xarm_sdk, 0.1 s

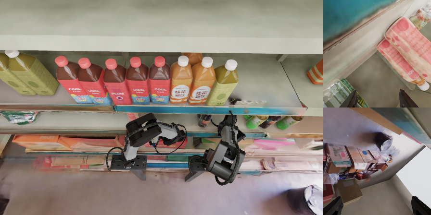R 106 -408 386, -16 -65 -74, 53 -69 49, 92. L 229 95 399, 74 55 -37, -21 72 66, 55. Camera -185 31 1297, 51 1 -86, 2 -100 0
right.set_servo_cartesian([106.0, -408.5, 386.2, 146.2, 27.3, 20.6])
right.set_gripper_position(839)
left.set_servo_cartesian([229.3, 95.0, 399.1, 119.4, 40.8, 146.8])
left.set_gripper_position(505)

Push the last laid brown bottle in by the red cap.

right.set_servo_cartesian([106.0, -408.4, 386.1, 146.3, 27.1, 20.6])
right.set_gripper_position(850)
left.set_servo_cartesian([232.1, 90.2, 395.9, 121.3, 42.2, 148.0])
left.set_gripper_position(515)
